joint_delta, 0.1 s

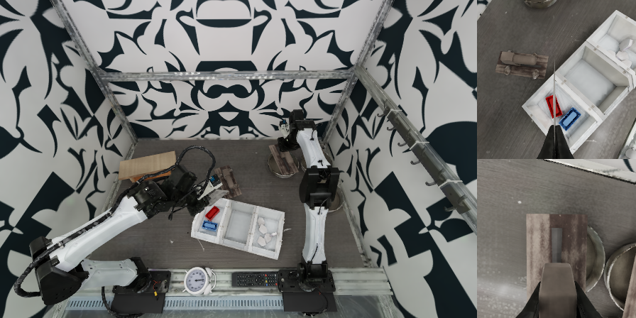R joints 1 132 131 -65 -6 -11, 539 -279 152, 39 11 -91, 23 -97 -2, 28. L joints -47 72 69 -49 1 15, 232 58 230, 40 -45 -80, -85 -51 -13, 2. Camera -121 -54 897, 63 0 -78, -1 -100 0

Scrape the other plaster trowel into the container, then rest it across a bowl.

R496551533535536565472 L661502493467643397498
